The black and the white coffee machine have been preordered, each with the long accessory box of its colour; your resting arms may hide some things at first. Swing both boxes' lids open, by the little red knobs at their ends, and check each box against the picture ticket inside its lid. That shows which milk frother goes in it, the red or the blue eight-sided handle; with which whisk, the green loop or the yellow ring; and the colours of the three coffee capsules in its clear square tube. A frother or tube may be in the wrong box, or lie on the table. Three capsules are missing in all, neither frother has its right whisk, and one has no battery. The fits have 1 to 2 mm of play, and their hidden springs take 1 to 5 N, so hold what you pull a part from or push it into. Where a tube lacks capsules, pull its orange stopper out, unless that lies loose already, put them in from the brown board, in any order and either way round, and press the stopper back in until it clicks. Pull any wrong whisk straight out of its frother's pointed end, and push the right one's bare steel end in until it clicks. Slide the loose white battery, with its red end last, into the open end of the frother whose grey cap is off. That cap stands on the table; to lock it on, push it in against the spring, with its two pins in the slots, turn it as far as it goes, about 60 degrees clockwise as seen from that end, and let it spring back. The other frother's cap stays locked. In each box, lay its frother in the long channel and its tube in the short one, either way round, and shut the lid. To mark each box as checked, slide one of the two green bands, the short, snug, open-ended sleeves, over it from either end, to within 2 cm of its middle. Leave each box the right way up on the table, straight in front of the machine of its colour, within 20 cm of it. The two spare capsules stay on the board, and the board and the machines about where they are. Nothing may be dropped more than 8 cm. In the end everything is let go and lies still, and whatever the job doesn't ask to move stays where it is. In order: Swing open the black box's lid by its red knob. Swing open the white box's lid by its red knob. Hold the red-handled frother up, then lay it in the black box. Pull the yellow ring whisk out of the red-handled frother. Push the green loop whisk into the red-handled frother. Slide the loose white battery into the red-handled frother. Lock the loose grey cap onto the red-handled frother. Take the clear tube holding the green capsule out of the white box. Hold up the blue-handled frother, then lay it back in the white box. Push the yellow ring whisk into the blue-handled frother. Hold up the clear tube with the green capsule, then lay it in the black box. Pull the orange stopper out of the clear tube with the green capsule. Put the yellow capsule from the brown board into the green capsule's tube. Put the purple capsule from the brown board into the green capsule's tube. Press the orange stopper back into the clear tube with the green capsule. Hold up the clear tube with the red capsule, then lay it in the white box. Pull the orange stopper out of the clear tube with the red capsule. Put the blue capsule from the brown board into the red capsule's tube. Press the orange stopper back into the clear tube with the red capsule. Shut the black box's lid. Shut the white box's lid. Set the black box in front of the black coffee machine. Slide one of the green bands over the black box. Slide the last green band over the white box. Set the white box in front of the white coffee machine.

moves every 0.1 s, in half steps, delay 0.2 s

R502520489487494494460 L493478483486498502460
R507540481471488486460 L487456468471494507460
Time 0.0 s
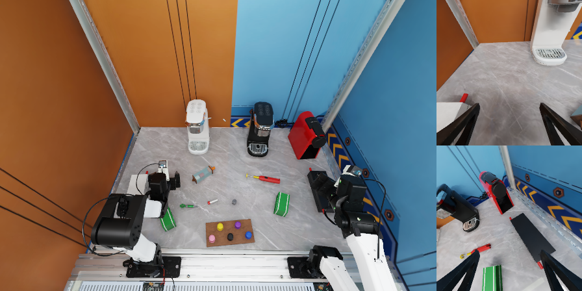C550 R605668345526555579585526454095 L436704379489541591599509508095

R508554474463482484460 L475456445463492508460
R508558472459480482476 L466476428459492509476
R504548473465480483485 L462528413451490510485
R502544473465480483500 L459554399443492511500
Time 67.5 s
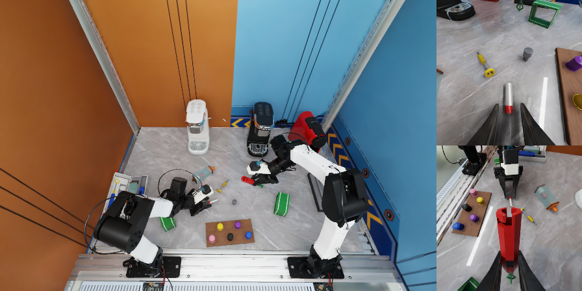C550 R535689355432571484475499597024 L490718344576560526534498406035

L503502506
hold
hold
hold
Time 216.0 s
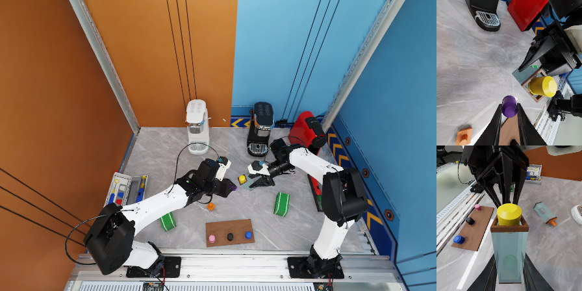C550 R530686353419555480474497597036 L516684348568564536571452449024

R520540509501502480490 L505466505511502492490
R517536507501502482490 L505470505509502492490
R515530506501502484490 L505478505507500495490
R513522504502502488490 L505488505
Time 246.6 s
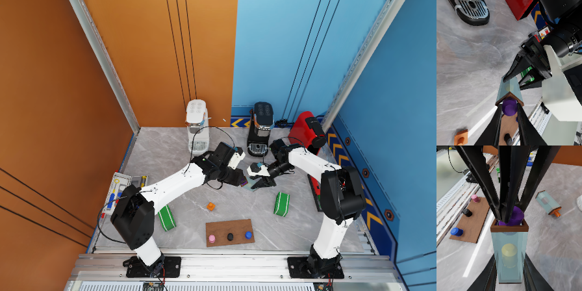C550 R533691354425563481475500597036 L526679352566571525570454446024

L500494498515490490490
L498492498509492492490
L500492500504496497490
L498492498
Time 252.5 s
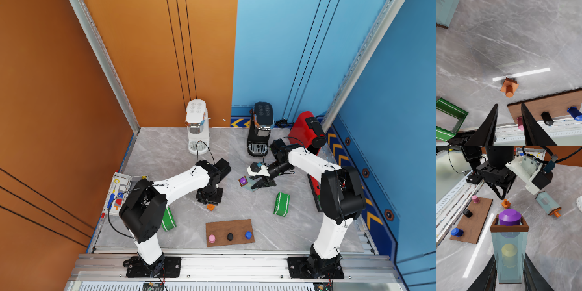C550 R533691354424562481475500597036 L491706339501600501598499479037

hold
L511486504507512493494
L520472509516524485494
L529458514523534478500
L535448519528540471500
L539450516530544471500
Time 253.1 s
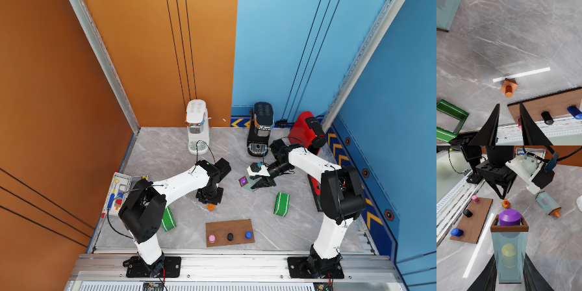C550 R533691354424562481475500597036 L493702340507600507596496471031

L540456512528546471500
L542460509526548472500
L546456511527550469500
L548454510527550469500
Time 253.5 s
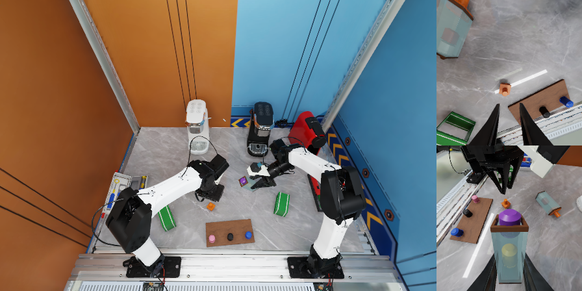C550 R533691354424562481475500597036 L496695342519597517588491453031

L549452512529550467500
L549450512529550467500
L549448512531550467500
L549446514531550467500
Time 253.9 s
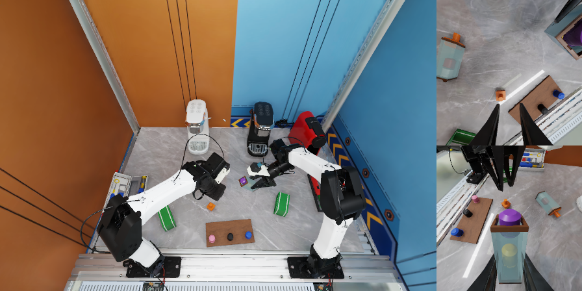C550 R533691354424562481475500597036 L501689344534591522575488434031

L551444512531552465500
L551444512533552464500
L550442510533552464500
L552440508533552464500
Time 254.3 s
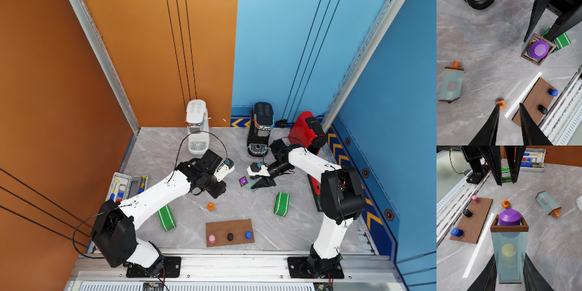C550 R533691354424562481475500597036 L506683346550584524558488420031

L552436508534552462500
L558440511534552462500
L567444512534552462500
L556456505527540469500
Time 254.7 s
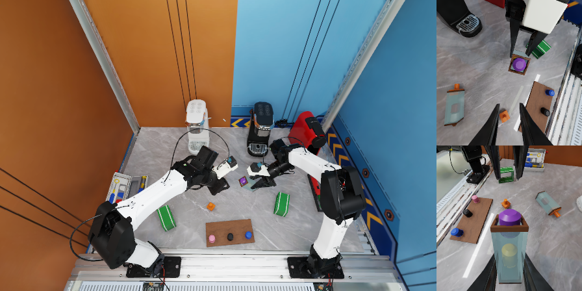C550 R533691354424562481475500597036 L511677348564574522540492409031

L554478506521528476500
L548492507514518484500
L548502507510514486500
L543506505508512489500
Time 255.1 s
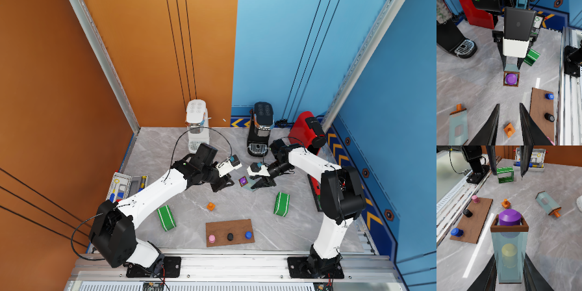C550 R533691354424562481475500597036 L515675349571568520531496405031

L541502502508512489500
L537500502508510489500
L535502502506508489500
L533504503506508489500
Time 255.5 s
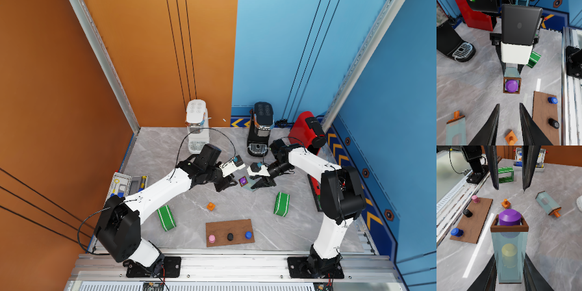C550 R533691354424562481475500597036 L519677350572567520529497404031

L533506503506508489500
L527502502505506491500
L522500498505506491500
L518498497505506491500
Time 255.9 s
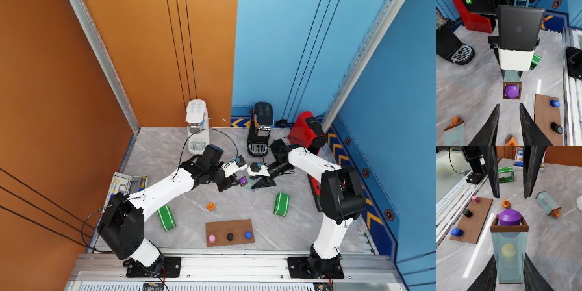C550 R533691354424562481475500597036 L521678350572566519528497404031

L518496499505506491500
L516498497505506491500
L516498497505506493500
L514498496503506493500
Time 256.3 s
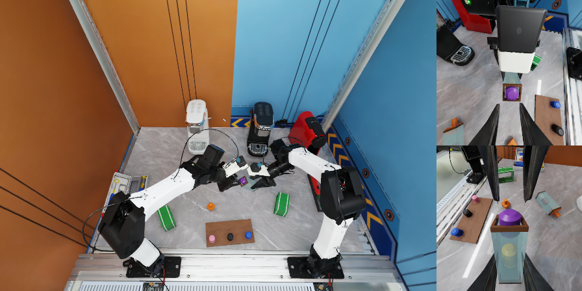C550 R533691354424562481475500597036 L521678351573566520528498404031

L512496496501506494500
L508498497501504496500
L504500497
hold
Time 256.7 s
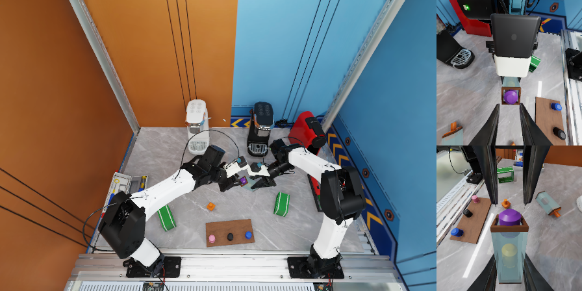C550 R533691354424562481475500597036 L523678350575563519526499404031

hold
hold
L502504500
L506506501
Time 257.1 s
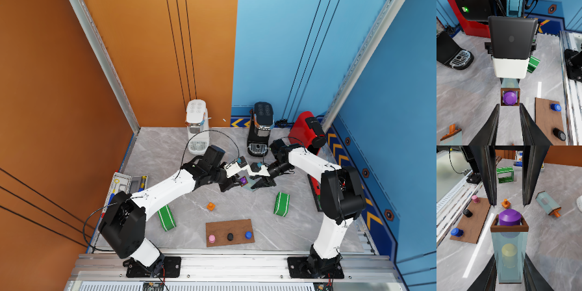C550 R533691354424562481475500597036 L523678350575563519526498403031

L509508503
L509508503
L509506505
L507504507500498502500
L507506507
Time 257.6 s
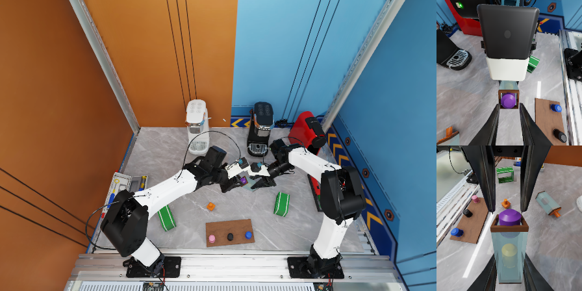C550 R533691354424562481475500597036 L524679350575563518525498403031

L508504509
L506498509
L506496509
R498498498 L505494507
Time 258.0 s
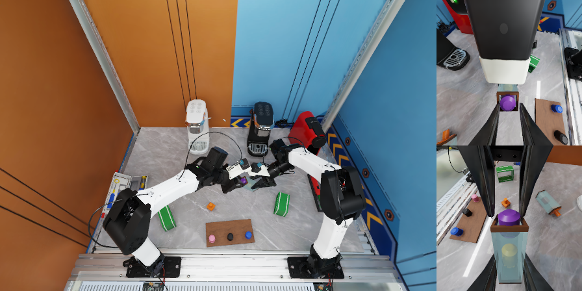C550 R533692354425563481475500597036 L525681350575564517524497403031

R498498498 L505494507
R498498498 L503494508
R498498498 L503494508
R498498498 L503494508
R498498498 L503494508
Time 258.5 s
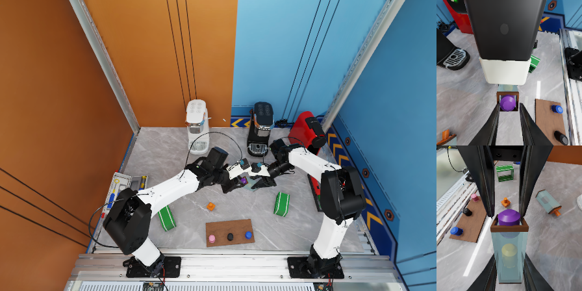C550 R534692354425564481475500597036 L525681350575564517525497403031

R498498498 L501494506
R497498496 L501496504
R497498496
R497498496
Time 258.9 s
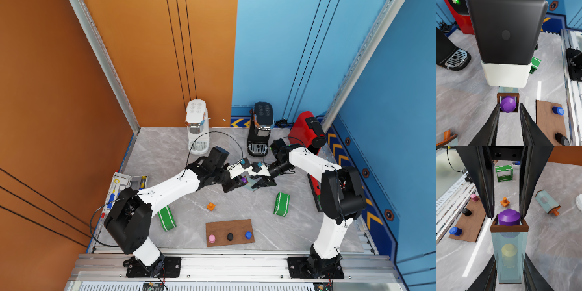C550 R534692354425563481475499597036 L526680351575564518525498403031

R497500496
R497500496
R497500496
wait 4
L498502500500500502469
L498502500500500502469
L498502498500500502477
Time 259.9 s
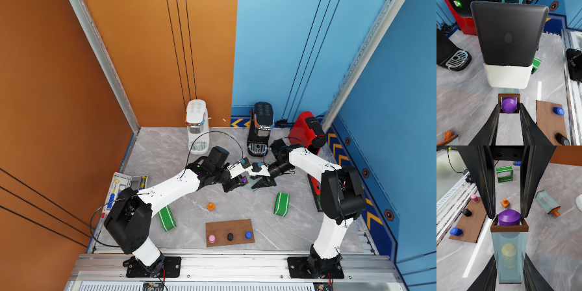C550 R534692354424563481475500597036 L526680351575564519526499403024

L498502498500500500477
L498502498500500500477
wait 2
L498500498502500489490
L497500496505500479490
L497500496508502472490
L499498494507502468490
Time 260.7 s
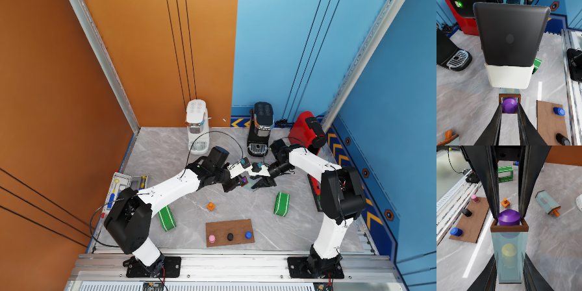C550 R534692354425563481475500597036 L526681351577560520526500403024

R500496502 L501500494506502473490
R500496502 L501502494502502477490
R500496502 L501500496500502486490
R498494500 L501500496499502492490
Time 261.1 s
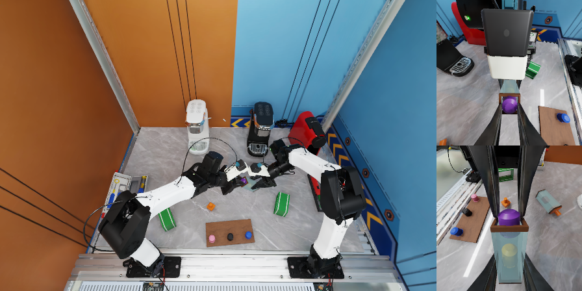C550 R534692354425564481475500597036 L526681351583550522526500403024

R498494500 L501498494499502494490
R498494500 L501500494499502494490
R498494500 L499498496499502494490
R498494500 L499498496
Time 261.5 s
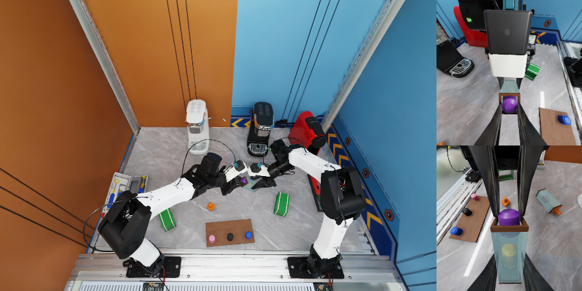C550 R534692354425564481476500597036 L526681351584549522526500403024

R498494500 L499498496
R498494500 L501498494
R498494500 L501500494
R498494500
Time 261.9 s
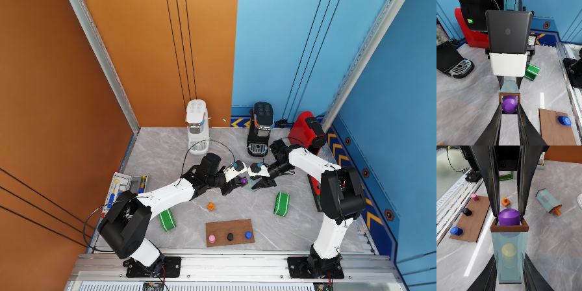C550 R534692354425564481476500597036 L526681351585548522526499403024

R498494500
R498494502
R498496502
R498496502
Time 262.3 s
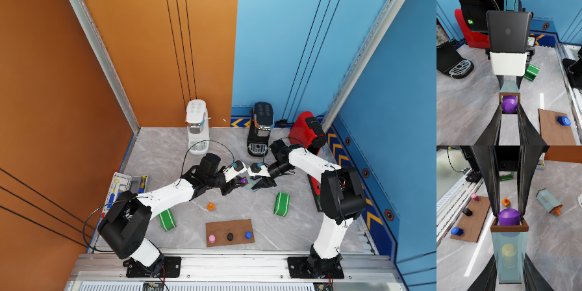C550 R534692354425563481476501597036 L526681351585547522526499403024

R498496502
hold
L500502498500500502514
L500502500498500502514
L500502500498500502513
L498506502
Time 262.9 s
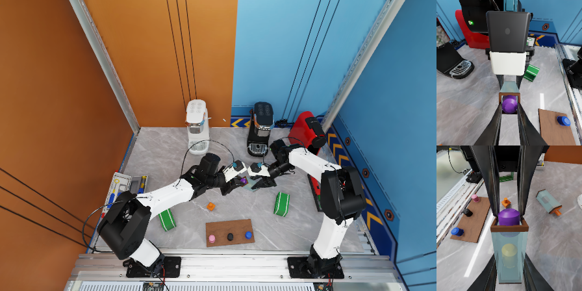C550 R534691354425563481476500597036 L526680350586547521525499403036

L498506502
L498506502
L498506502
L498506502
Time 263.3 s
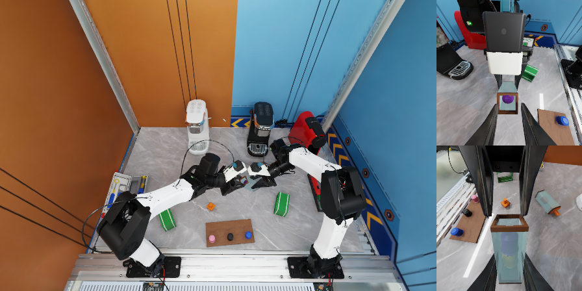C550 R534691354425563481476500597036 L526680350586547521525499403036

L479494497
L460484492
L441482485493494507500
R504506501 L432484481489488510500
R513516504502502489490 L440498479484480515500
R515524506502502488490 L450514482479474520500
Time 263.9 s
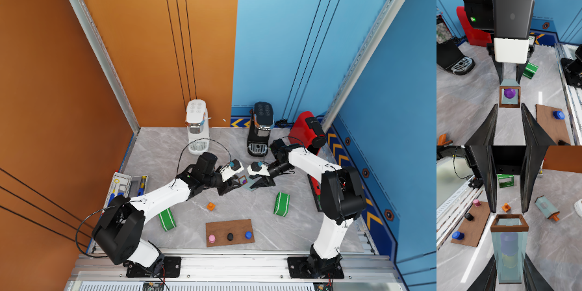C550 R531688353421558480474499597036 L520679349583551522528496404037

R515524506502502488490 L458526489474468525500
R515524506500502488490 L460530492472464527500
R513522504500502488490 L465518494474462525500
R511520502498502490490 L467508497477460522500
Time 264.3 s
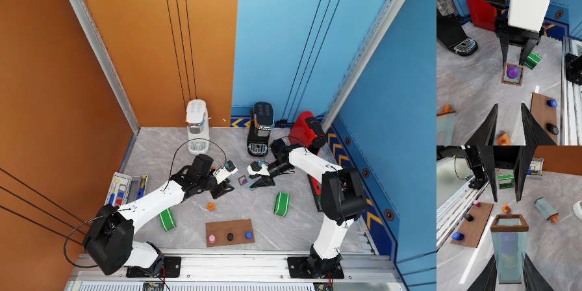C550 R532689353422560481474498597036 L512685346570567525544487411037

R506516501499502494490 L465508499477458522500
R504512499 L465512499478458524500
R502508498 L465514499476458524500
R501506496 L465520499474460525500
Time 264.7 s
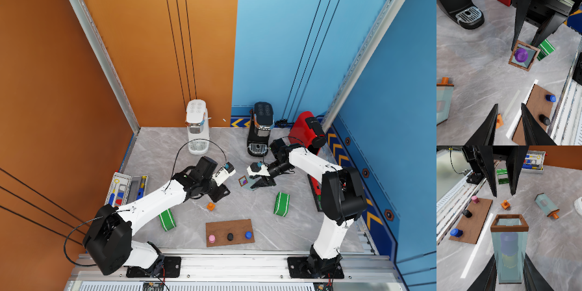C550 R533691354424563482474497597036 L507688344555579527561484423037

R501504496 L463524498474460526500
R502504498 L463524496474460526500
L463524494474458526500
L463524494474458526500
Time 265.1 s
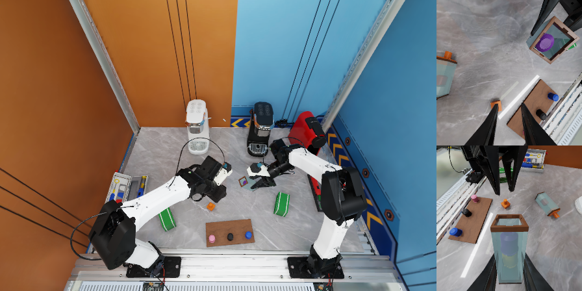C550 R533691354424563481474498597036 L503692343540589524574484435037

L462524492474458526500
L462522490474458526500
L464526490474460526500
L466528489476462524500
